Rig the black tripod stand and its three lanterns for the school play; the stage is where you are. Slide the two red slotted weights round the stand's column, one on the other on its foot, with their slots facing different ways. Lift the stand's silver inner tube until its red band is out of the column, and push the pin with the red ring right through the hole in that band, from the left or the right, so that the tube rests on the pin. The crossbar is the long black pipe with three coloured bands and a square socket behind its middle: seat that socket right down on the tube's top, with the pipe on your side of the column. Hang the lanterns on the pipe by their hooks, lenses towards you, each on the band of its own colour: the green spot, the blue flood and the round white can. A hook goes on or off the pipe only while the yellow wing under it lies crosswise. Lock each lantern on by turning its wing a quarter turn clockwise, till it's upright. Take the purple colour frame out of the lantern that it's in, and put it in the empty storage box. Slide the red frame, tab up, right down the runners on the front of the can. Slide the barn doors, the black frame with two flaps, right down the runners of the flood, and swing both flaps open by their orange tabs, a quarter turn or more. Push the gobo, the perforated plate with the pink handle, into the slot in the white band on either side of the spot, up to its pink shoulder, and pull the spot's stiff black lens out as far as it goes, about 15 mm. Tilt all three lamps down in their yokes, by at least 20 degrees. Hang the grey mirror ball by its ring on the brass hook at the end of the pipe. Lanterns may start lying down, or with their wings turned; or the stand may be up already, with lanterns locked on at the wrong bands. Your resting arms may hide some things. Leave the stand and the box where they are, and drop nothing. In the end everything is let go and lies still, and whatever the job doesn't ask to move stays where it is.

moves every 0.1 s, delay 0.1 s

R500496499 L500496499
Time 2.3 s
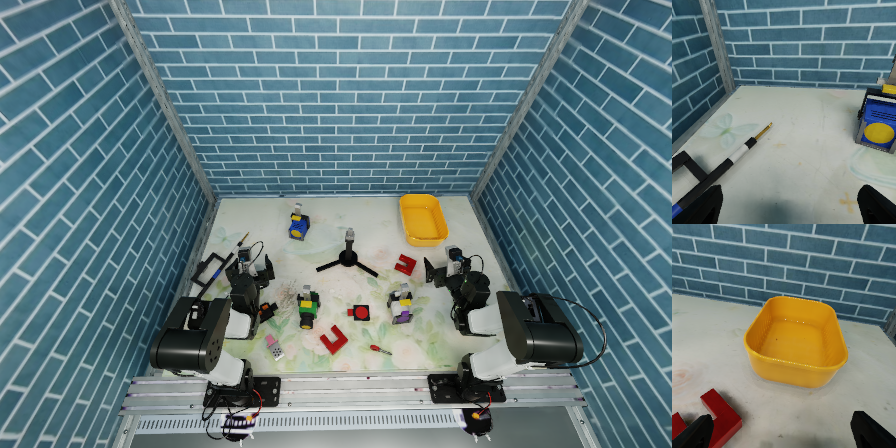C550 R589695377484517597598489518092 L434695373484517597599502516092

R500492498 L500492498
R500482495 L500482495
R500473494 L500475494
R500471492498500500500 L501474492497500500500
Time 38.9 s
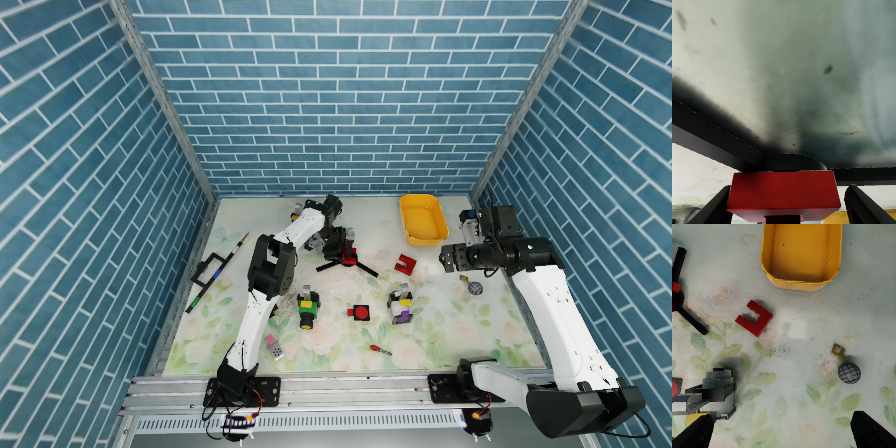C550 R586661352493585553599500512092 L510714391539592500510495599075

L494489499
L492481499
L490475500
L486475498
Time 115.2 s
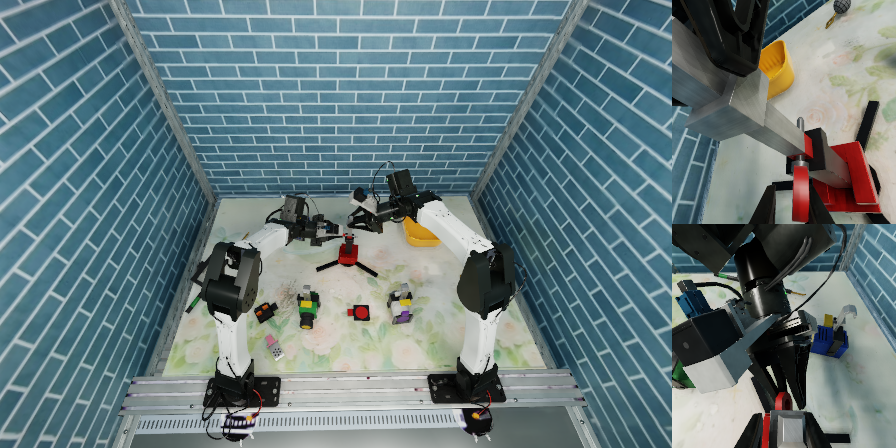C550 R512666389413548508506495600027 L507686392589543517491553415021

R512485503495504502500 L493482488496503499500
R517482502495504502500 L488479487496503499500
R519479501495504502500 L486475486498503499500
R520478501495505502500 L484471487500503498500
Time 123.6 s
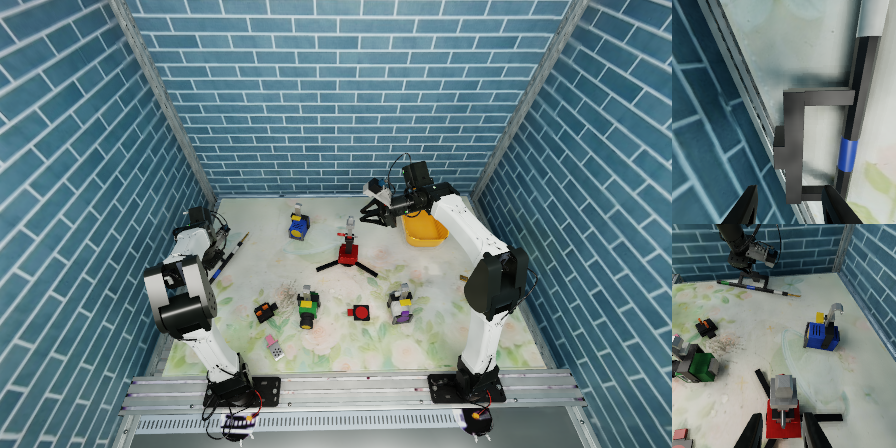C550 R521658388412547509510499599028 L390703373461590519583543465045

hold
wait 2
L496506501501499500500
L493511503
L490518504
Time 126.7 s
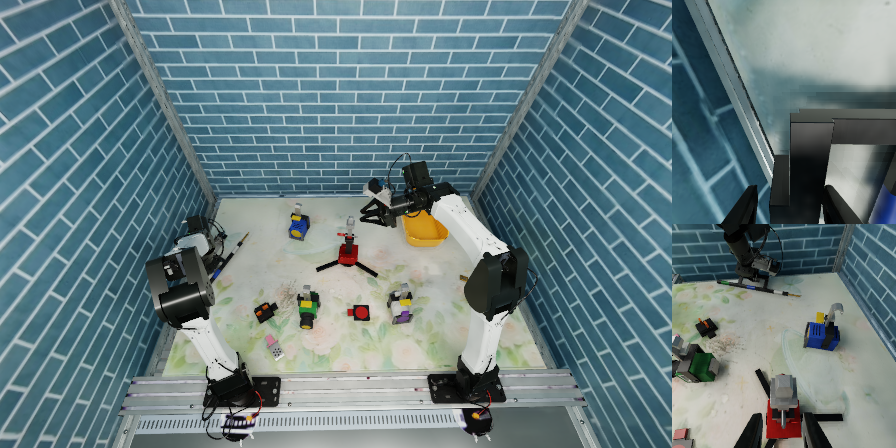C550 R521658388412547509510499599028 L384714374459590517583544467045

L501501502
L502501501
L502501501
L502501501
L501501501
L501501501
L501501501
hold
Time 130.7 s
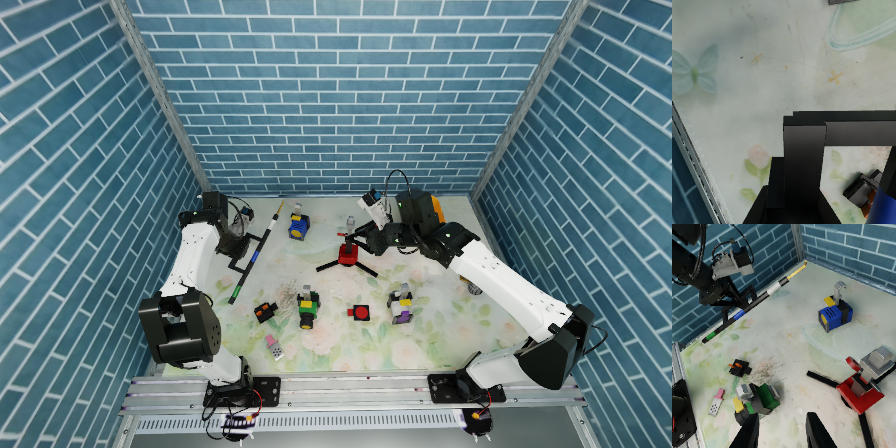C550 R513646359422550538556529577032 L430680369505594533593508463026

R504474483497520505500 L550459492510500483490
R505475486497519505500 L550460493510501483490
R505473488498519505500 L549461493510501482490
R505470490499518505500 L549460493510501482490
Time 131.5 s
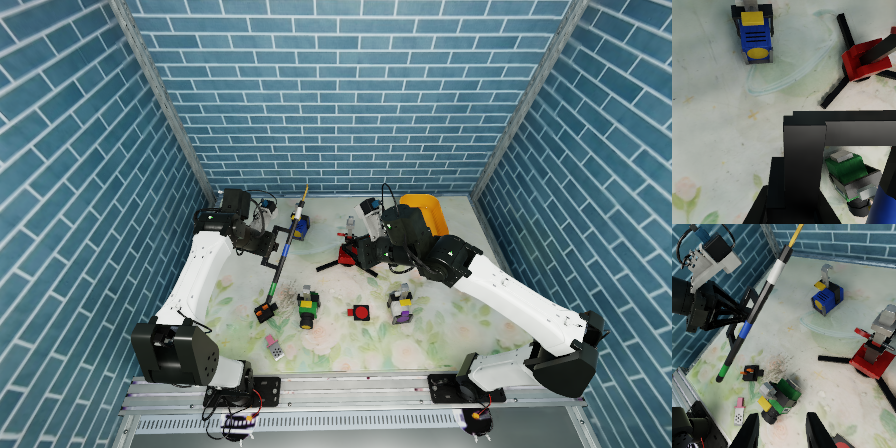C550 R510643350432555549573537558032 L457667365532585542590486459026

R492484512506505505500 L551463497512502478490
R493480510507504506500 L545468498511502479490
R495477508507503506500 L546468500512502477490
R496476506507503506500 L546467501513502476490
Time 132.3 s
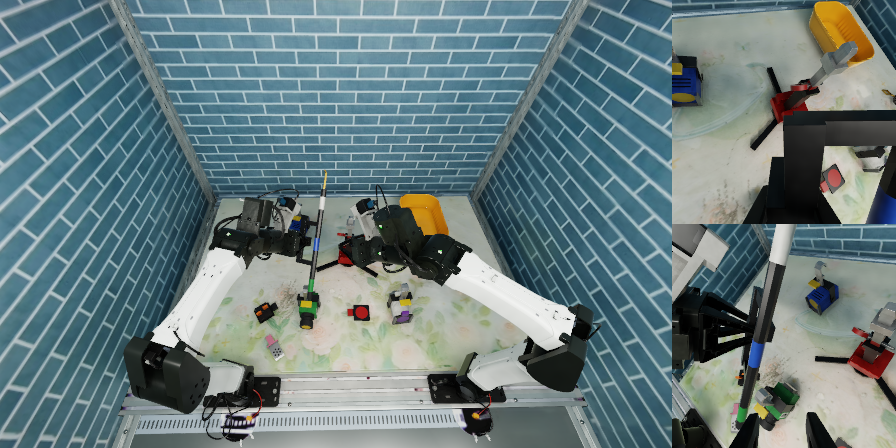C550 R508646352435556551575537555032 L481661364558565549581463455026

R498475505507502506500 L525467503513503483490
R498475505507502506500 L522468503513503484490
R498475505507502506500 L520468502513503485490
R498475505507502506500 L519469501513503485490
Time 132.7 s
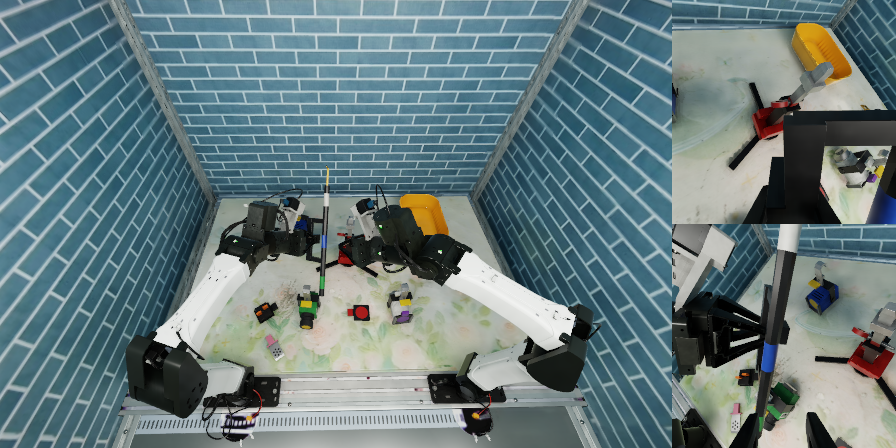C550 R508646352435556551575537555032 L486660366565556552576455453026

R498477504506502505500 L518469500512503486490
R499482503505502504500 L517469501513503486490
R500490501503501502500 L517469501513504486490
R501496499 L514470500512504488490
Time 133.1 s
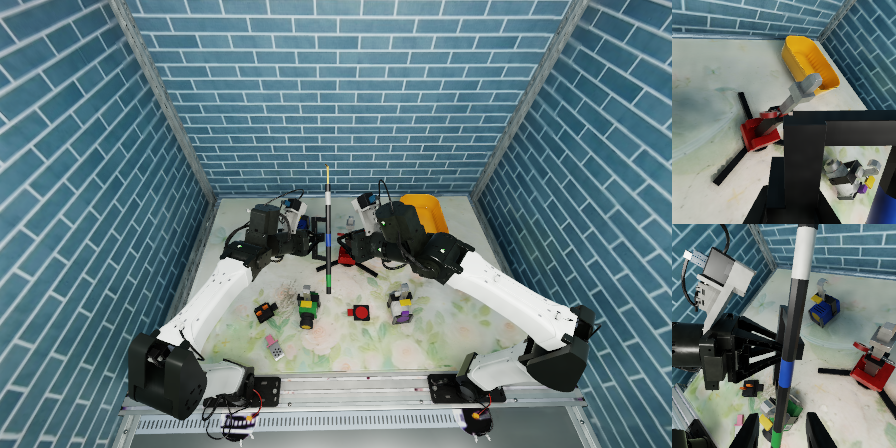C550 R507641354433551554574538556032 L490660367569549553572451451026

R501497499 L513469499512503489490
R501497499 L512470499512503490490
R501497498 L510473498510503492490
R501497498 L508472497510503493490
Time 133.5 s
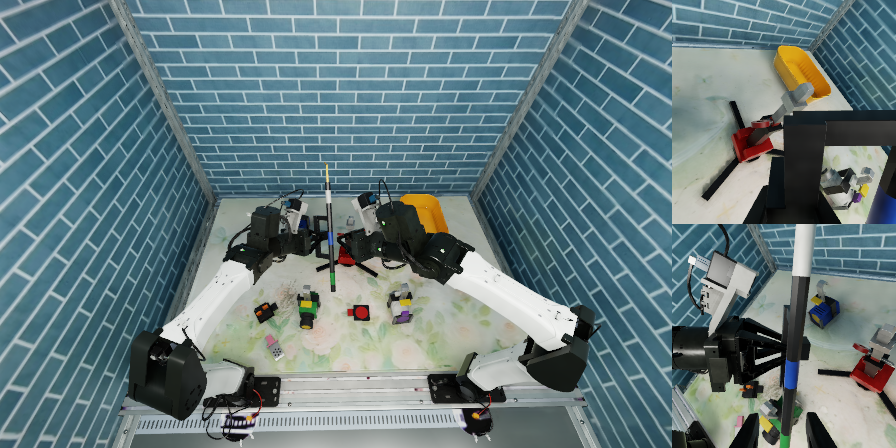C550 R507641354433550555574538556032 L492660368572543554569448449026

R501497499 L507472496509503494490
R501497498 L507473496509503495490
R501497499 L506475495508503495490
R501497499 L506475496508503495490
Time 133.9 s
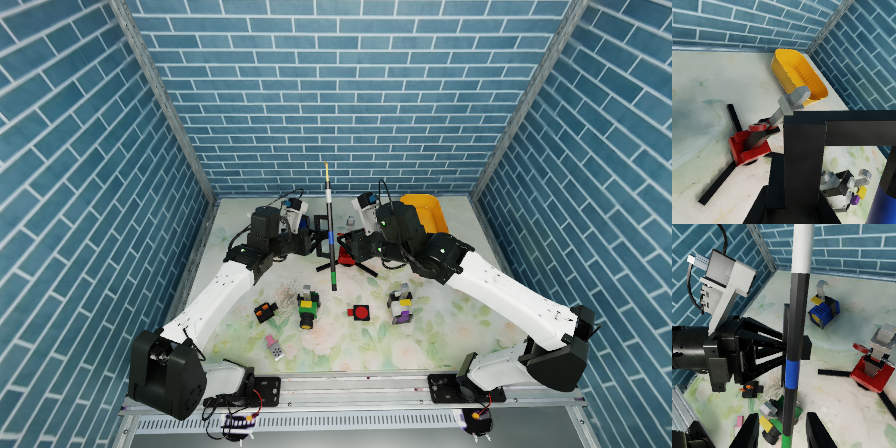C550 R507641354433550555574538556032 L492659369573541554568448448026

R501497498 L506475496508502495490
R501497498 L506475496508502495490
R501497498 L505475496508502495490
R501497499 L505476496508502496490
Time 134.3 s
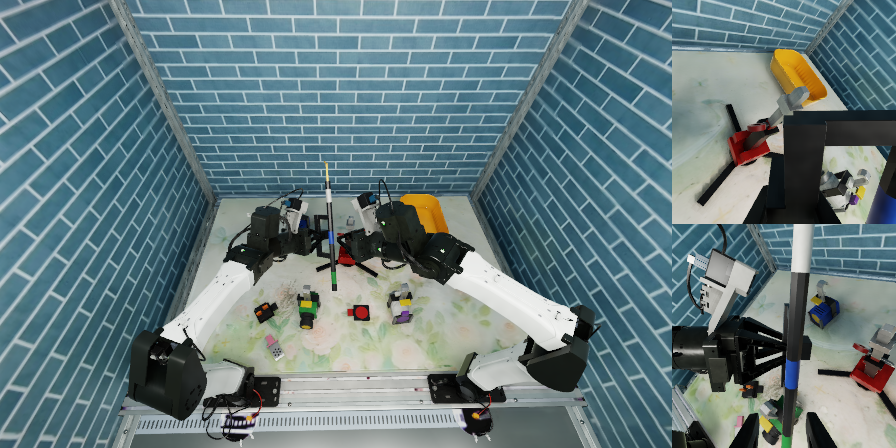C550 R507641354433550555574538556032 L492659369573541554567447448026

R501497499 L505476496508502496490
R502497499 L505476496508502496490
R501497499 L505476496508502496490
R501497499 L505476496508502496490
R502497499 L505476496508502496490
R502497499 L505478496508502496490
R501497499 L504482497506502497490
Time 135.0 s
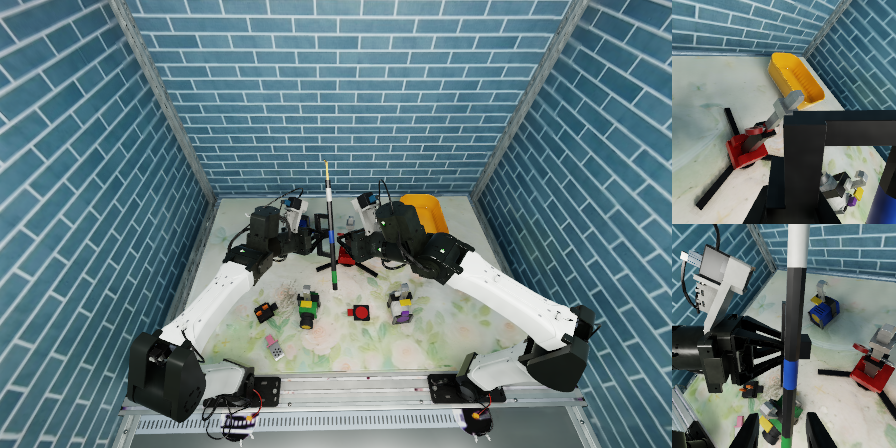C550 R507641354433550555574538556032 L493656368574538555566448446026

R501497499 L503490498503501498490
R501497499 L502497500
R501497499 L501498500
R501497499 L501498500
R501497499 L501498500
R501497499 L501498500
R501497499 L501498500
R501497499 L500498500
R501497499 L500498500
R501497499
R501498499
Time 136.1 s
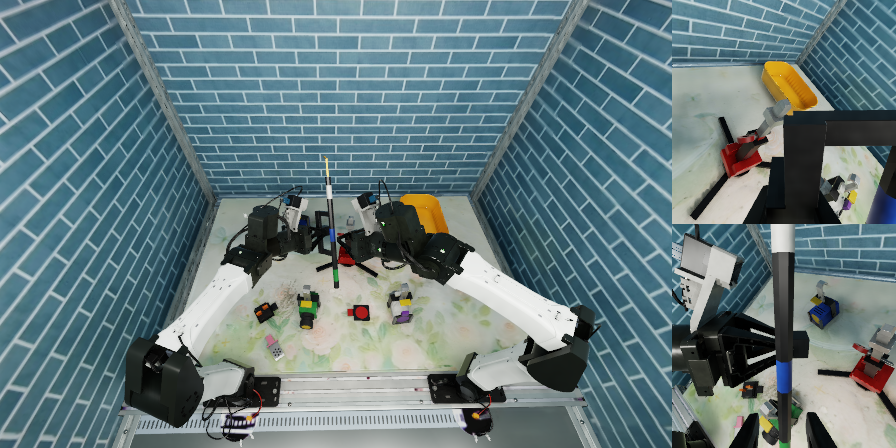C550 R507641354433550555574537556032 L493653368576535555565449444026

R501498499
hold
hold
hold
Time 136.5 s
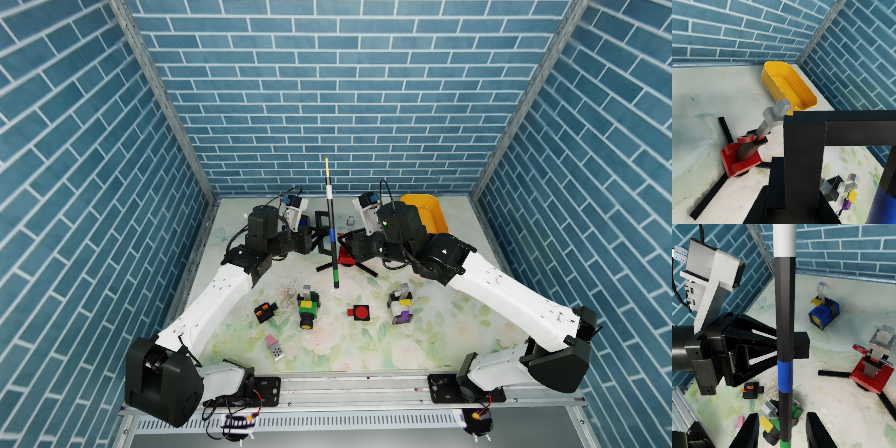C550 R507640353433550555574538556032 L494653368576535555565449444026

hold
R496503505
R493506509501500501500
R488510513
R484515517
R484521517
R486522515498500497500
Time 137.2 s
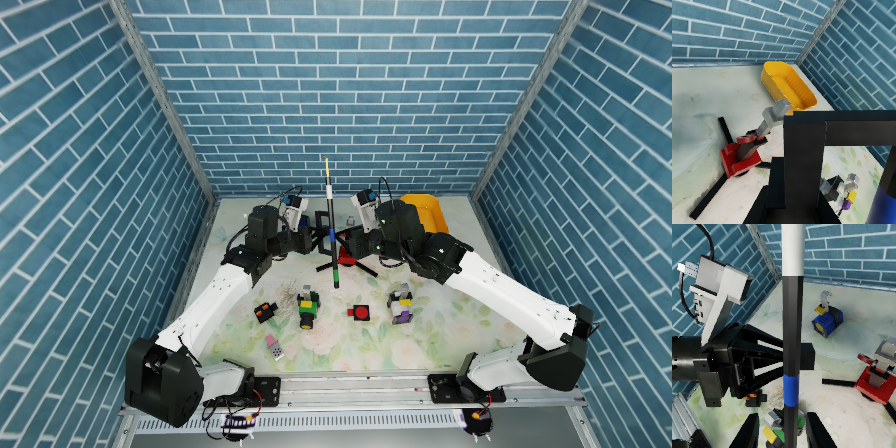C550 R505639355432546556573538557032 L494653368576535555565449444026

R491516510
R495510507
R496508506
R497508506
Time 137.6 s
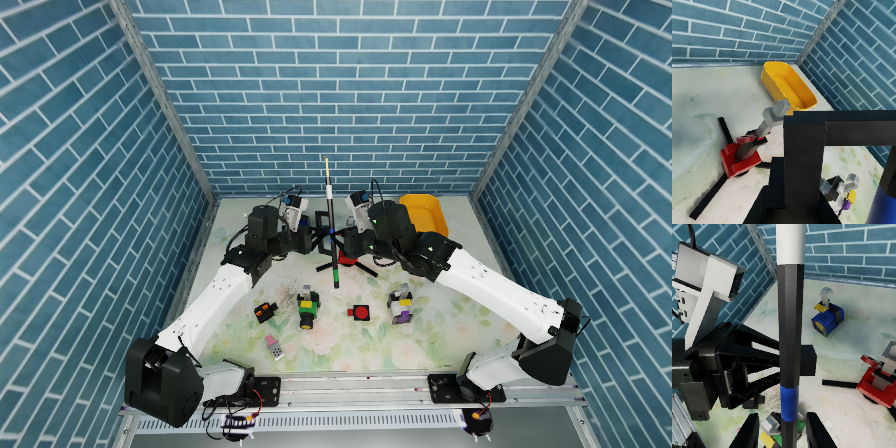C550 R503642357432548556573538557032 L494653368576535555565449443026

R497509506
R497509506
R497509506
R497509506
R497509506
R497509506
R497510506
R497510506
R497509504
R497508504
R498507504
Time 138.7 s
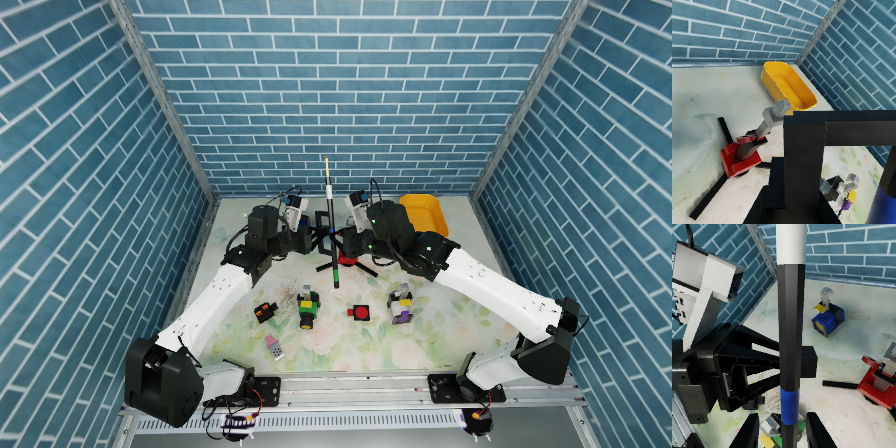C550 R502642357432548556573538556032 L494653368576535555565449443026

R498507503
R498507503
R498507503
R498507504
R498507503
R498507503
R499505503
R499505503
R499505503
R499505503
R499505503
R499504502
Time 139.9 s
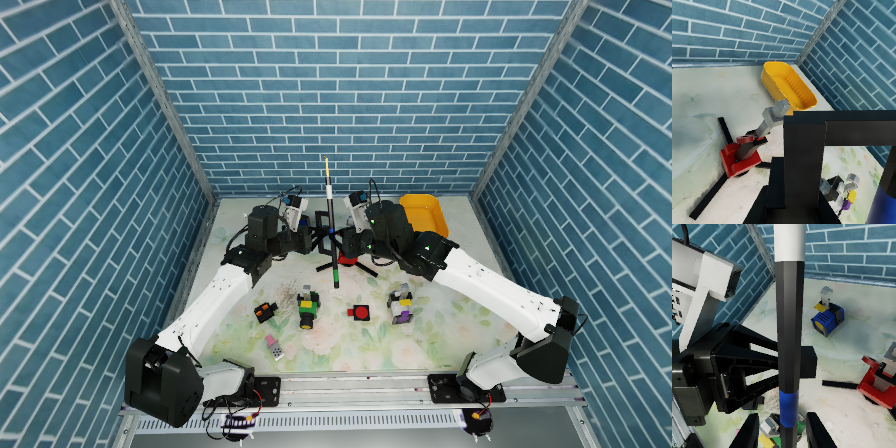C550 R502643358432548556574538556032 L494653368576534555565449443026

R499503501
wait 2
R498502502
R496503503
R494504504
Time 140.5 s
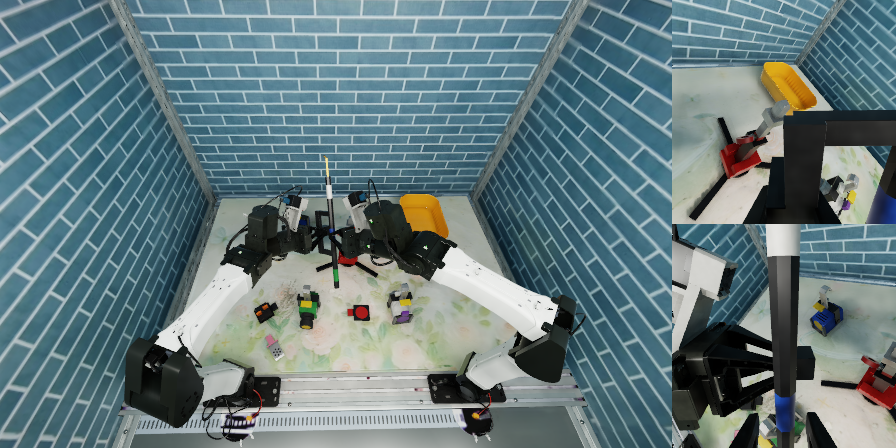C550 R502644359433549556574538556032 L494653368576534555565449443026

R493504505
R493502505
R495500504
R497499502
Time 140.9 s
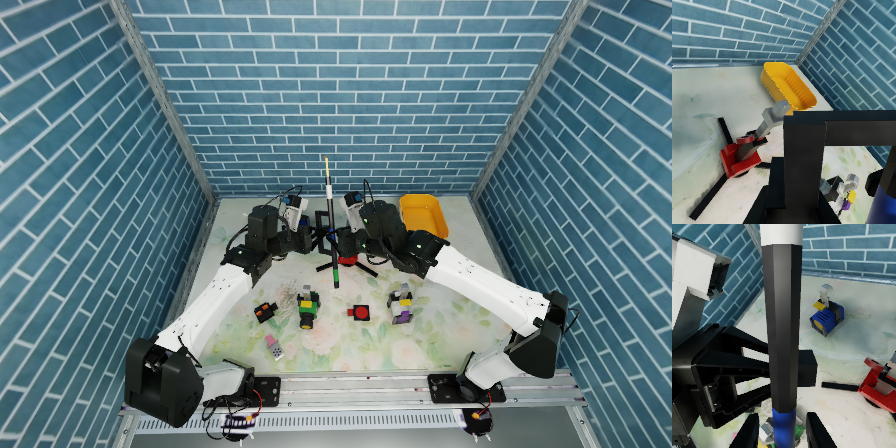C550 R500646360433550555574537556032 L494653368576534555565449443026

R498498501
R499498500
R499498500
hold
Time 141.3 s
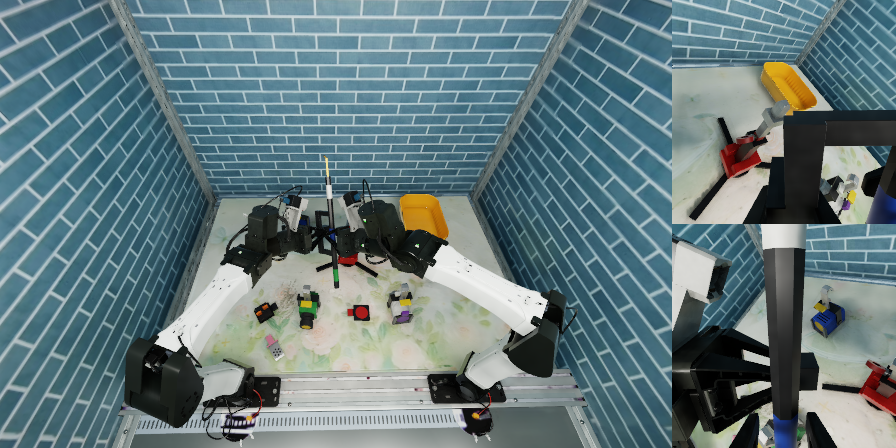C550 R499646360433549556574537556032 L494653368576534555565449443026

R499499500501500500468
R499499500501500500468
R499499499501499501487
R499499499500499501488
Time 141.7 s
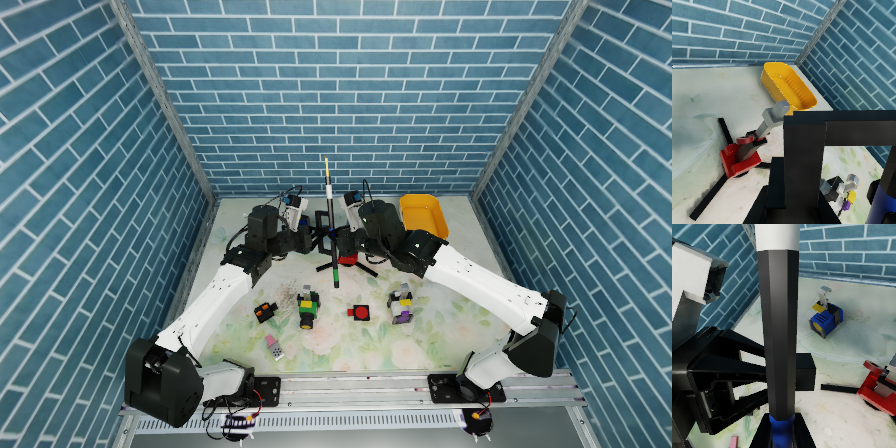C550 R500646361434549556575537555014 L494653368576534555565449443026

R498499499500499501488
R498499499
R498499498
R498499498
R498499499
R498499499
R498499498
R498499498
R498499498
R498499499
R498499499
R498499499
R498499499
R498499499
R498499499 L500500500500500500518
R498499499 L500500500500500500518
R498499499 L500500500500500500516
L500503499
R501498500 L499506498
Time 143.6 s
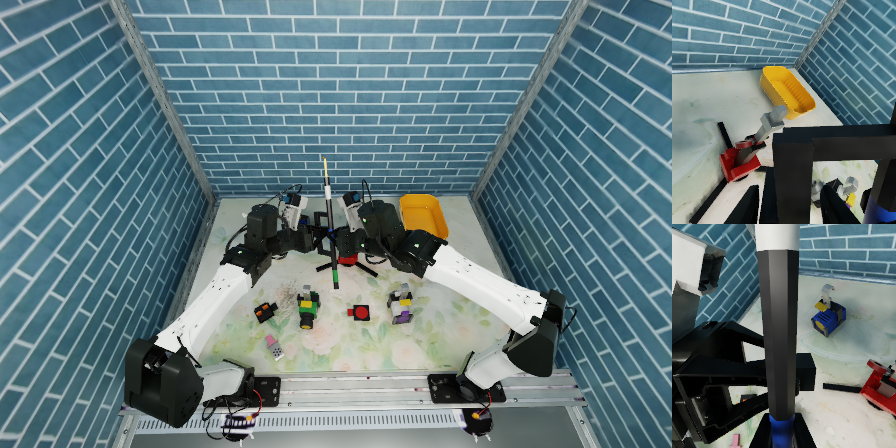C550 R499646360433549555574538556014 L494651368576533556564449442043

R501498501 L499506498
R501499501 L494504495
R502499501 L489502491
L483500486
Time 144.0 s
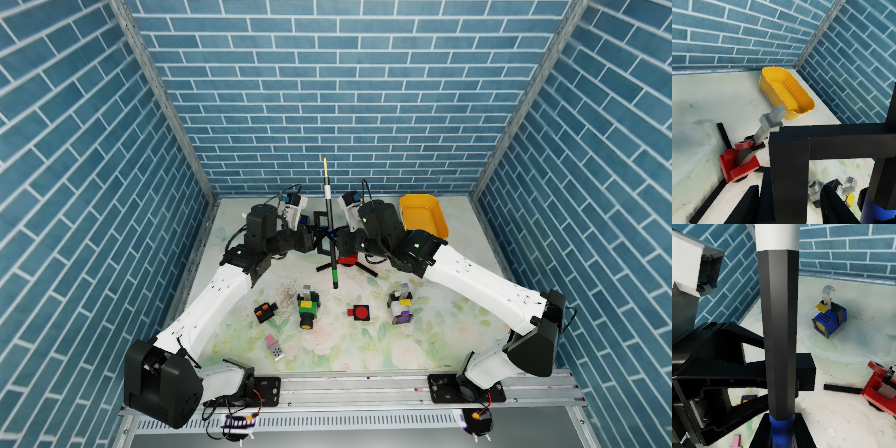C550 R499646360432549555573538557014 L494650367576532556564450442043

L479502485496500502500
R502500500 L482506485496501502500
R502501500 L486511486495501503500
R503501500 L488513488494501503500
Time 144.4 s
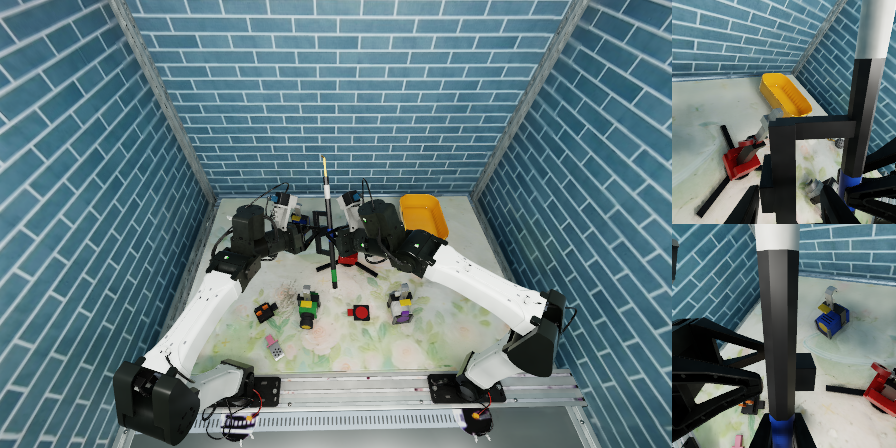C550 R498645360431548555573538557014 L488646364576529558564450441043

R503501501 L489514489494501503500
R503501501 L489515491494501503500
R503501501 L491514492494501503500
R503501501 L491514492495501503500
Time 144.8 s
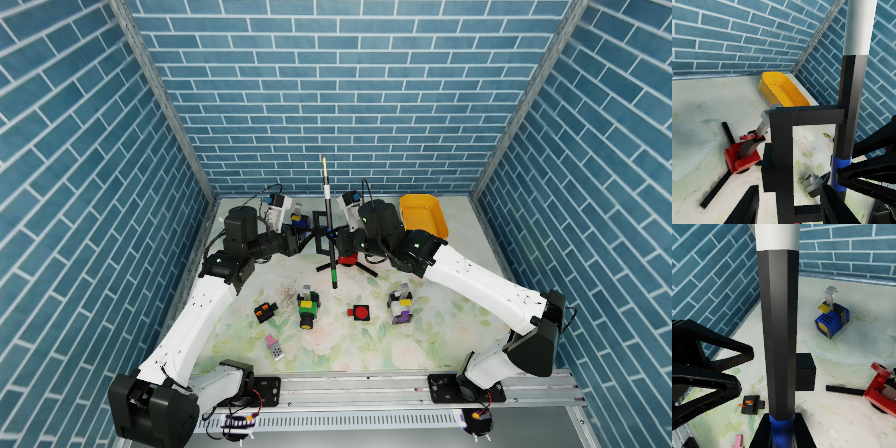C550 R498645360431548555573538557014 L485645362576530557563450441043

R503501501 L491512492495501503500
R503501500 L491511492495500503500
R502501500 L494512494495500503500
R502501500 L496512496496501502500
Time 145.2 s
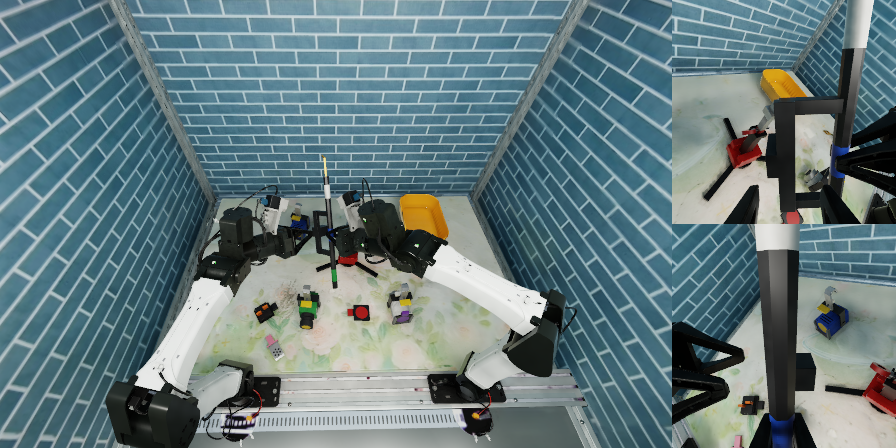C550 R499645360432548555573538557014 L483645360576531557564449442043

R502501500 L497512497496501502500
R502501500 L497511498496500502500
R502501499 L497512498496500502500
L497512498496500502500
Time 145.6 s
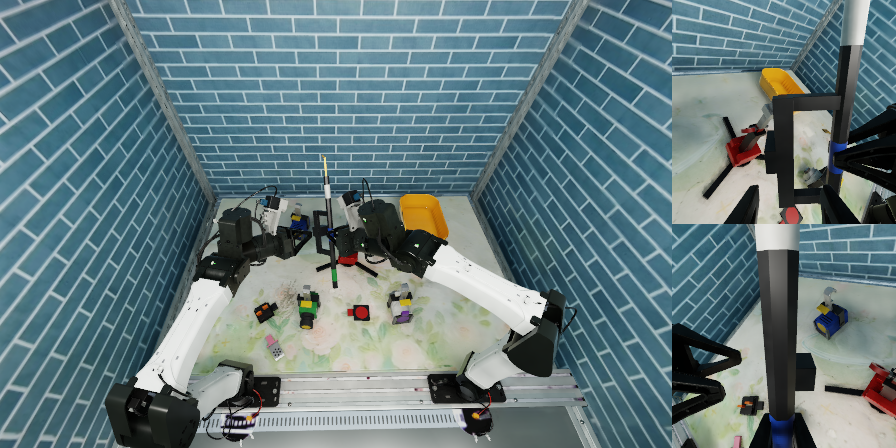C550 R499645361432548555573538557014 L483645360577531556563449441043

L497512498496500502500
L497512498496500502500
R502501499 L497512498496500502500
L497511499496500502500
L498509499497500502500
L499507499
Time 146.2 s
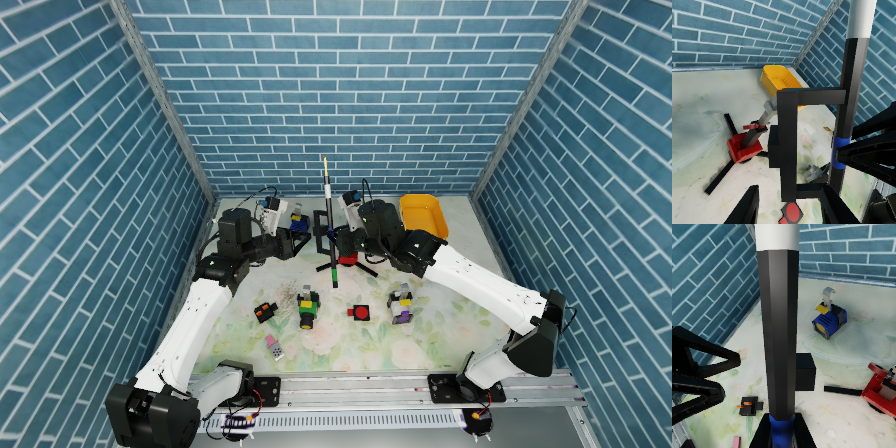C550 R499646361432548556573538556014 L483646359576532556564449442043

L499506500
L500505501
L500504501
R501498500 L500504501
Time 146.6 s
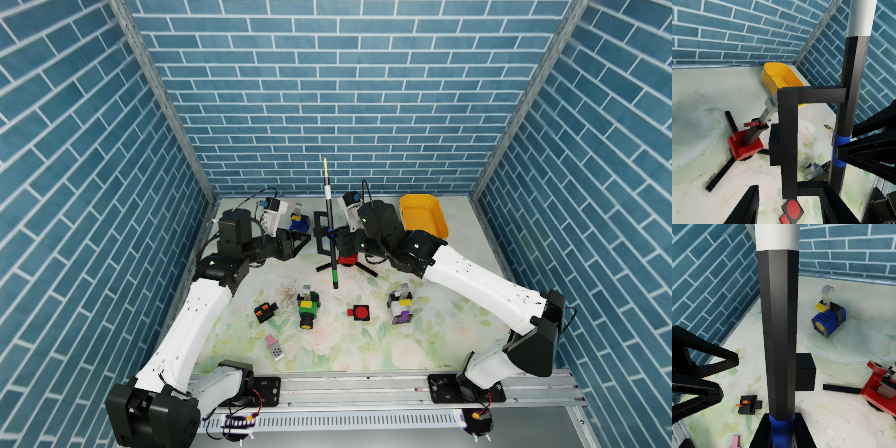C550 R499646361433549555574538556014 L483647359576534555564449442043

R500498500 L500504501
R500498500 L500504501
R500497499 L500504501
R500497500 L500504501
R500498500 L500504501
R500497500 L500504501
R500497500 L500504501
R500497500 L500503501
R504489498 L496504499502500500500
R507482497 L492505497505501500500
R513468495 L488507496509503500500
R518452494502500502490 L486504495514505500500
R519447494503499503490 L489499495517506500500
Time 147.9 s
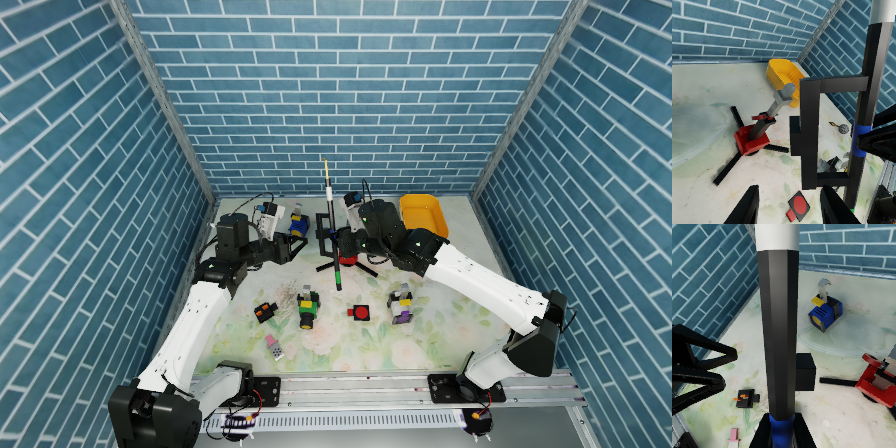C550 R501645360434552555575537555014 L479651359576534556565450442043

R522447492503504506490 L492501496521507499500
R523453491501509507490 L494504498524509499500
R516469493499508505490 L496502499520508499500
R514474497498513508490 L500500502521508500500
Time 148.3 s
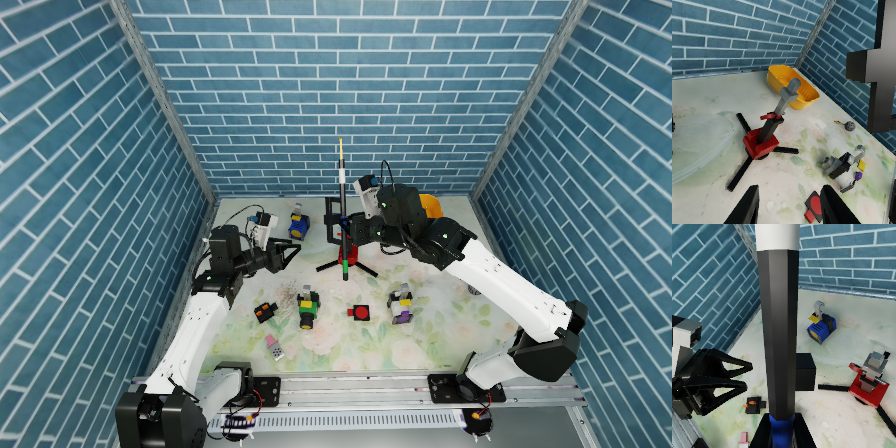C550 R507630359435547559576539553014 L475657358578527557562458434043

R511478498498516511490 L503499505523508500500
R511479498498520514490 L505507508523507500500
R512477500499522516490 L505510510522506500500
R512478503500523518490 L508505512522506500500
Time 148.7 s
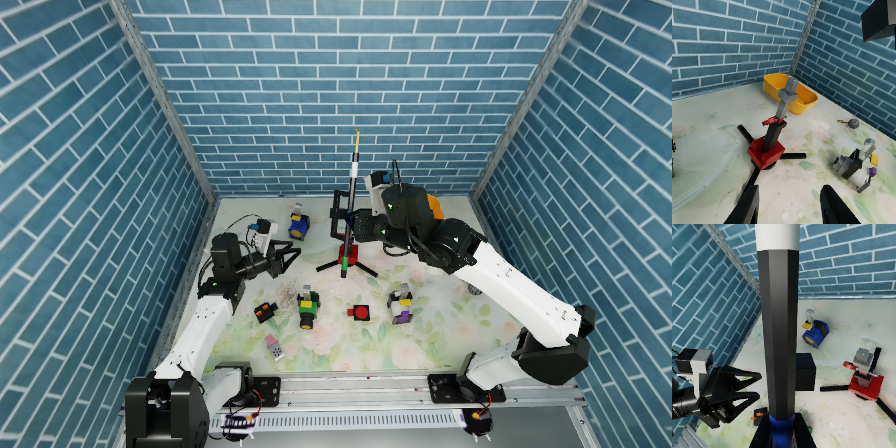C550 R510625358440544568579545541014 L475662360581518555558469425043

R511480506500524519490 L510501513523506500500
R509483507501524521490 L514500513523506499500
R509484507501523522490 L517501512522506499500
R509484507502523523490 L519499511521506499500
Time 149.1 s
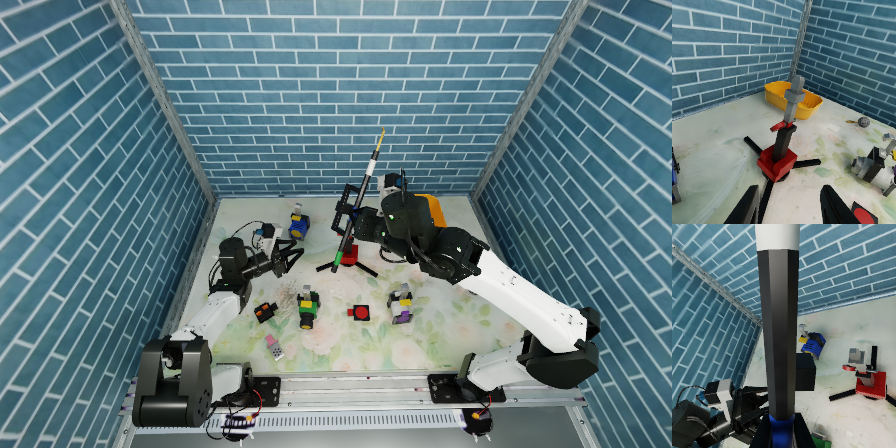C550 R512622358450537579579557523014 L477668365583510554555480419043

R509482508503523523490 L518496511520505499500
R508483508503522524490 L516494510519504499500
R508485508503522525490 L515495509517503499500
R508489508503521525490 L512494507514502499500
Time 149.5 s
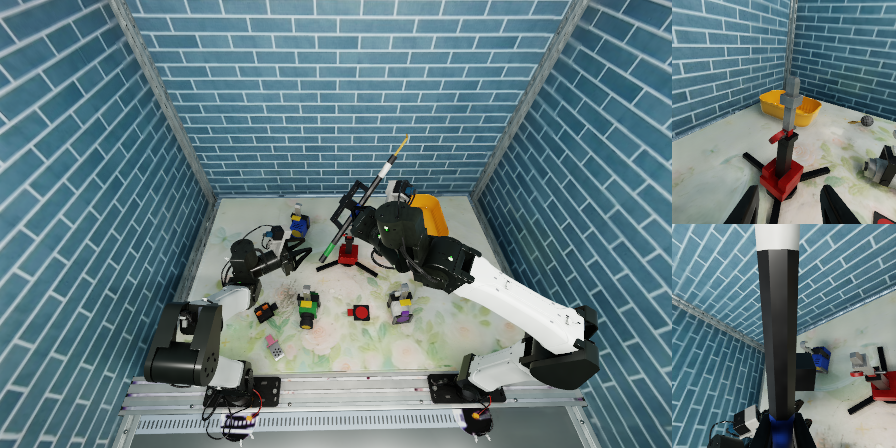C550 R513621359461528588571570509014 L482671369586503550550491414043

R507491507504521525490 L510492506512501499500
R506493508504520525490 L506490504510500499500
R505494508504520525490 L504490503507499499500
R504497509504519525490 L502490502505499500500
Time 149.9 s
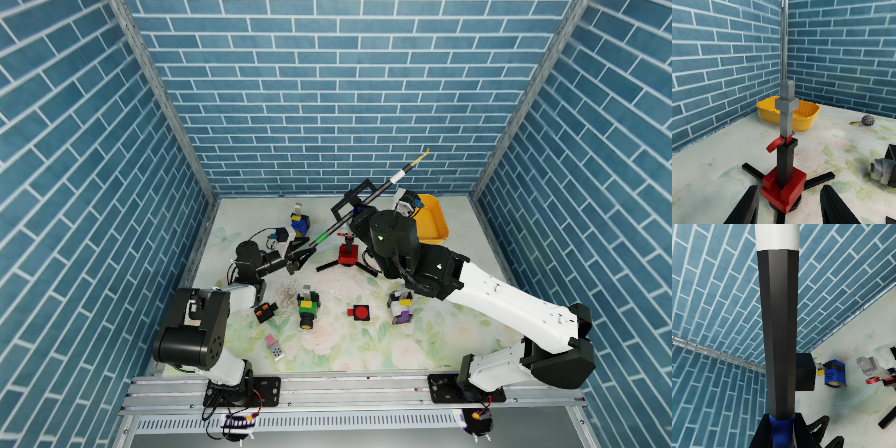C550 R515620361474518595555583499014 L485672370588499548548497412043

R501502510504519524490 L502492502504499500500
R498509510503518523490 L502493502504499500500
R497512510503517523490 L502493502503499499500
R497513510504517523490 L502493502503499499500
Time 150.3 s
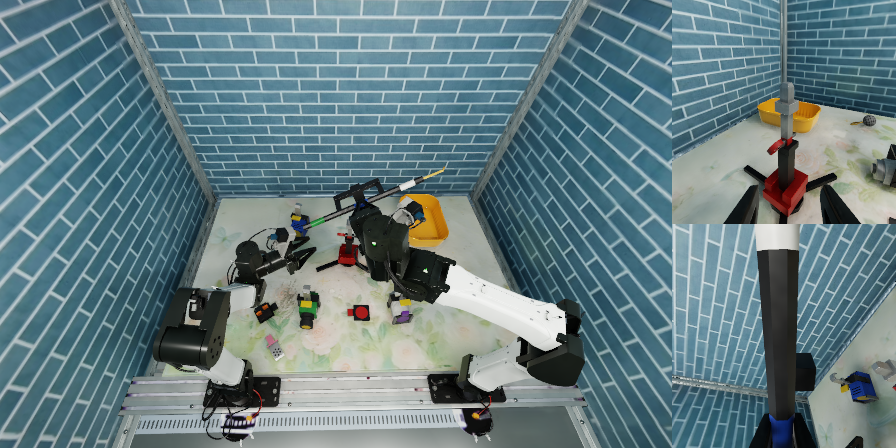C550 R516619363488510599535594495014 L485672371588499548548499412043

R497513510504517524490 L502493502
R496517512505516524490 L502493502
R494521513505516524490 L502494502
R492529517504512518490 L502494502
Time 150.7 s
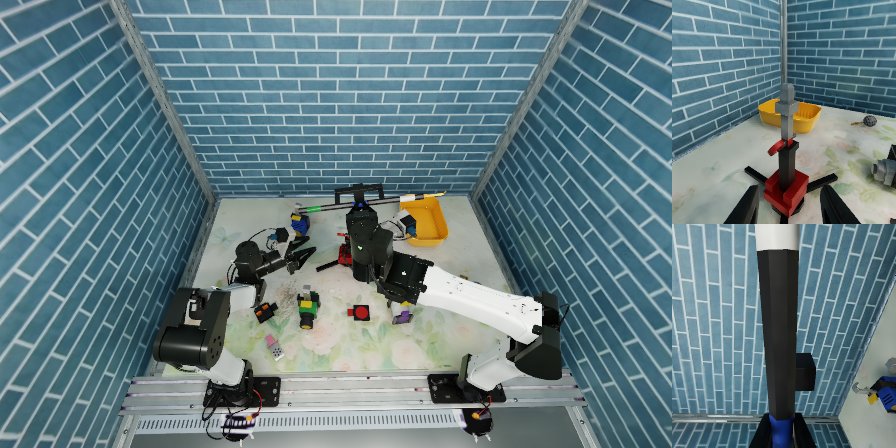C550 R515623367502505600512599495014 L485671371588499548548500412043

R491530519503508512490 L502494502
R492530518501505507490 L502494502
R495521514501503504490 L502494502
R495518512501502503490 L501494502
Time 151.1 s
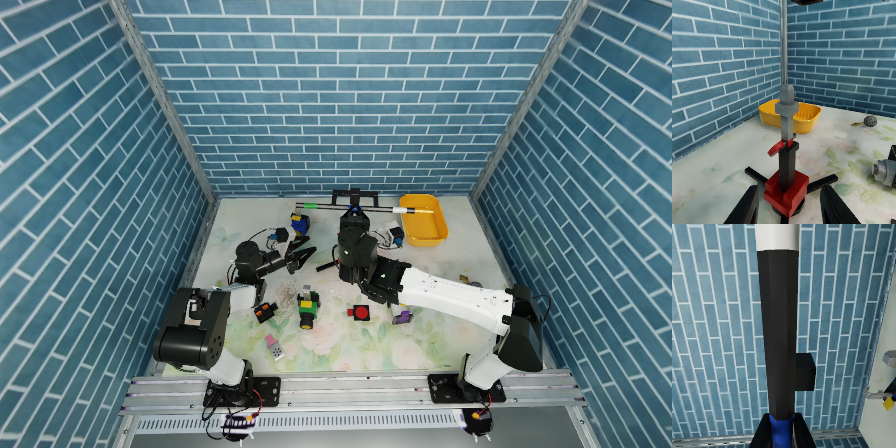C550 R513630371509503600499600497014 L485671371588498548548500412043

R494518511 L501496502
R493520512 L500497502
R492522511 L500497501
R491521510498499497490 L500498501
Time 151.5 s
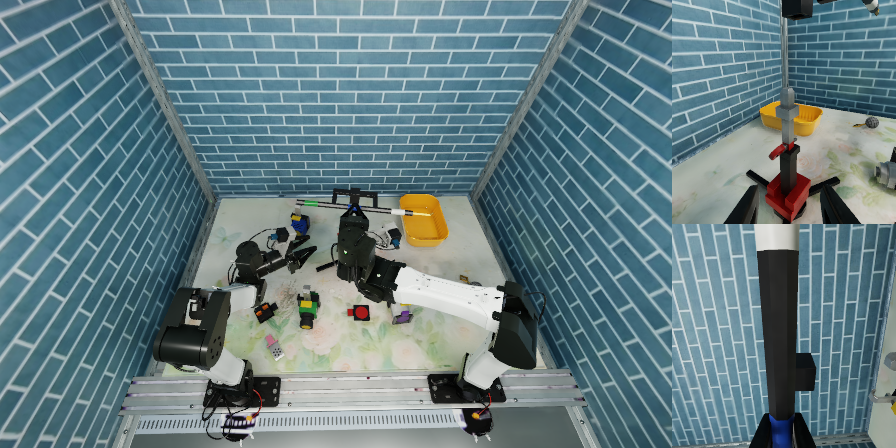C550 R513633374511501599496600499014 L485670371587497548549502413043

R492517508498499497490 L500498501
R492517508498499497490 L500498501
R492518508498499498490 L500498501
R491520509498499498490 L500498501
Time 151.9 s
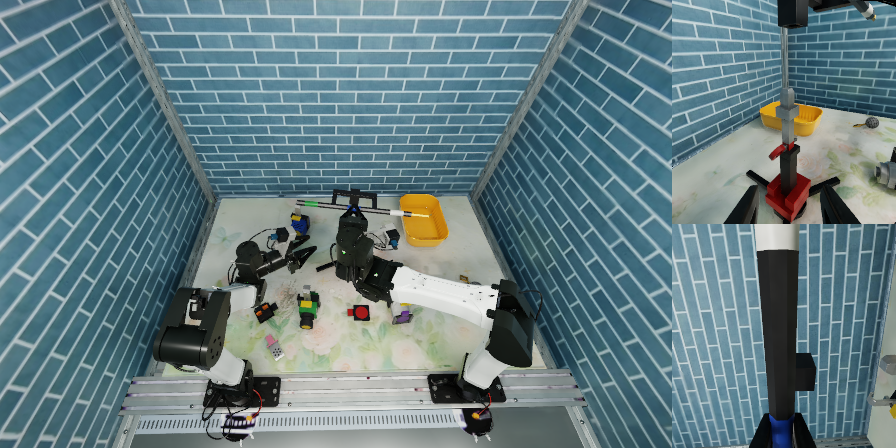C550 R513634375512501599495600499014 L485670371587497549549502413043

R491519508498498497490 L500498501
R492517507498498497490
R492514505498498497490
R493513505498498497490
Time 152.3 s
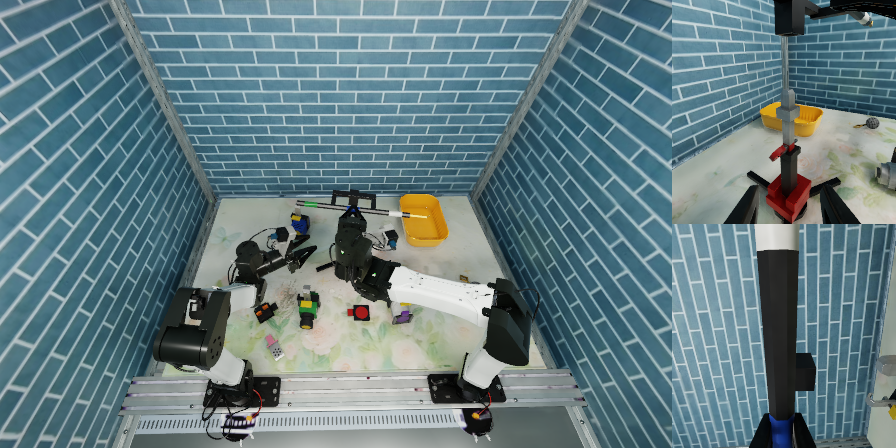C550 R513636376512501599495600499014 L485670371587497549549502413043

R493513505498498497490
R493513505498498497490
R493513505498499497490
R493513505498499497490
R493513505498499497490
R493513505498499497490
R493513504498499497490
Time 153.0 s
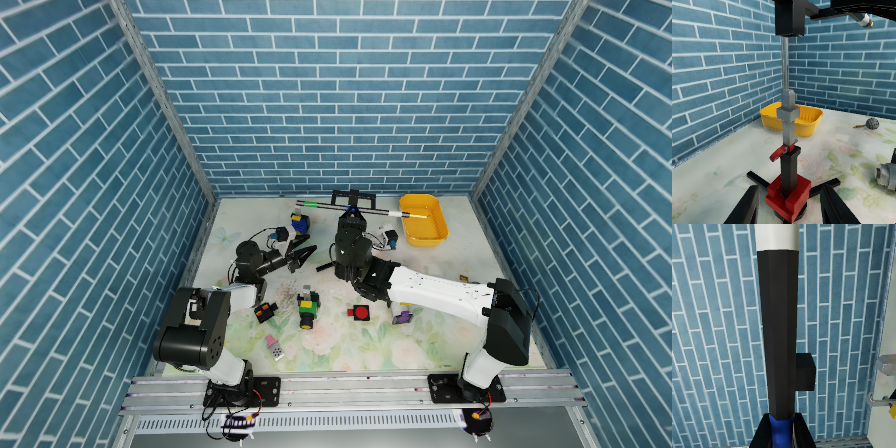C550 R512636376512502599495600499014 L485670371587497549549501413043

R494511504499499497490
R496506502
R498502501
R499502501
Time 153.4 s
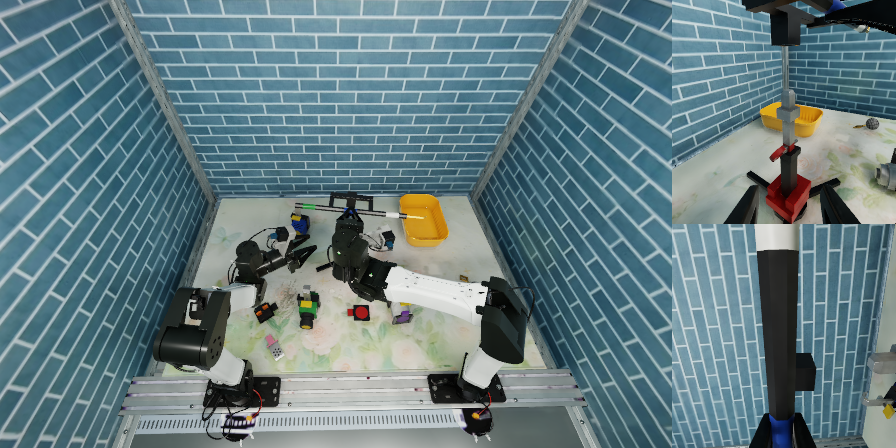C550 R511639377512502599496600498014 L485670371587497549549501413043

R499503501
R499503501
R499504501499499497490
R499504501499499497490
R499503501
R499503501
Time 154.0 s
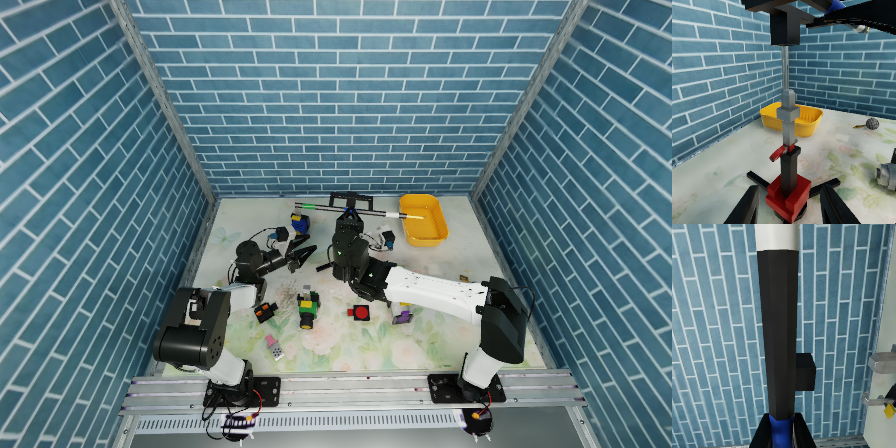C550 R511639377512502599496600499014 L485670371587497549549501413043

R499502500
R499503501
R499509500
R500515500499499497490
R501521500500499496490
R501521500500499497490
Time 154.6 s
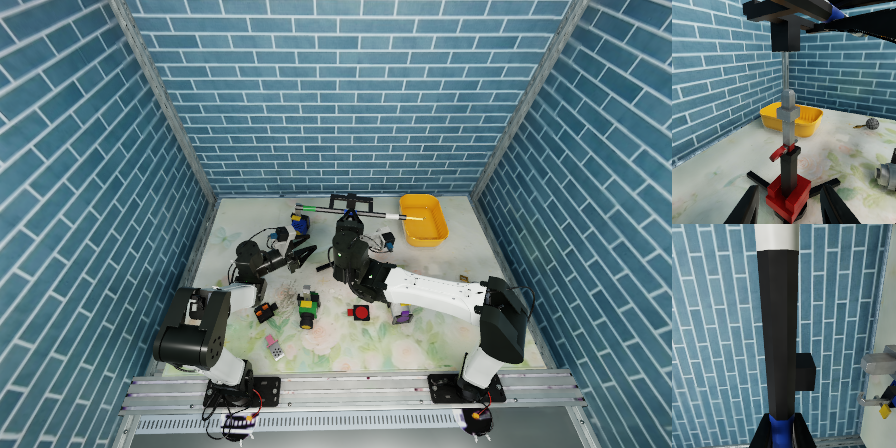C550 R511642377511502599497600498014 L485670371587497549549501413043

R500515500
R499511500
R499510500501500498490
R499509500
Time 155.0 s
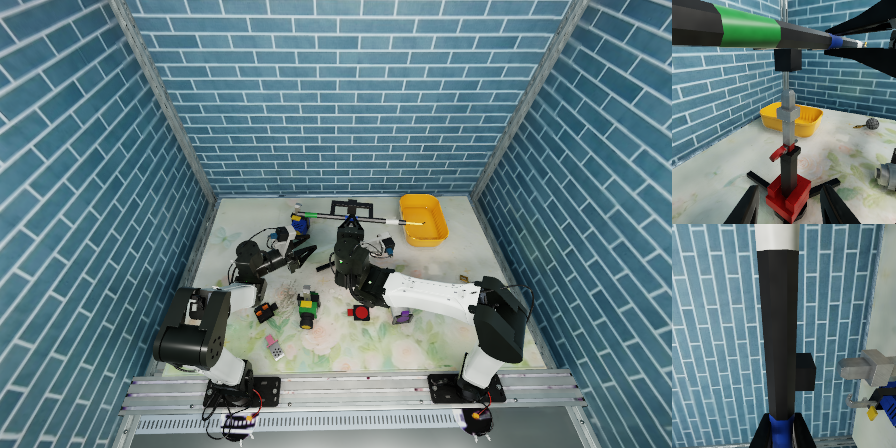C550 R512647376511502599498600498014 L485670371587497549549501413043

R499510500
R499509500
R499508500
R498509501
